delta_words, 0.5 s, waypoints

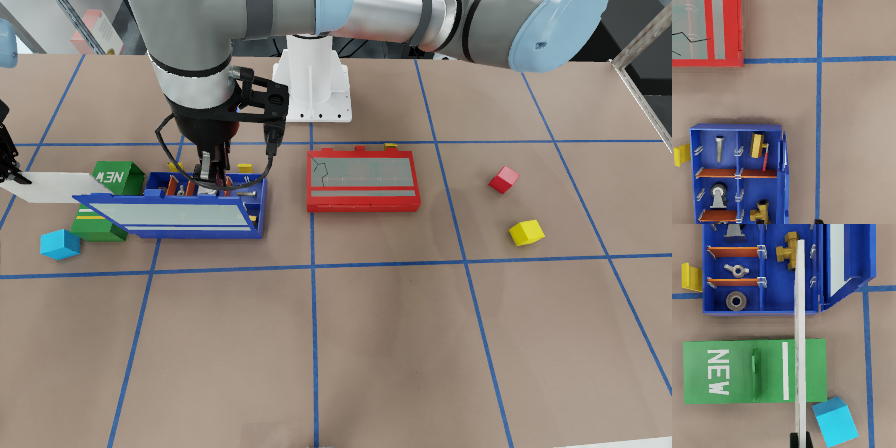R -583 486 308, 0 100 0, 2 0 -100, 5. L -170 399 270, -18 98 -1, 1 0 -100, 38. Camera 704, 4 91 42, 100 -5 0

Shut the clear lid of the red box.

R right 0 close 5 L down 42 away 1 tipaway 0 close 1
